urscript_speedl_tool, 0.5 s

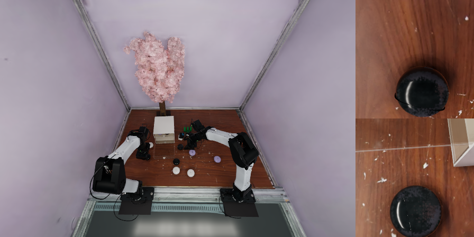R 50 812 431, -62 79 1, 2 0 100, 70. L -235 803 343, -4 100 1, 8 -1 100, 55. Camera 876, -1 77 64, 100 1 0

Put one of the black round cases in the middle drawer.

speedl(in_tool([-0.008, -0.002, 0.006, 0.00, 0.01, -0.02]), a=5) # right
rq_move(49) # right
speedl(in_tool([0.000, 0.000, 0.009, 0.02, -0.01, -0.06]), a=5) # left
rq_move(92) # left
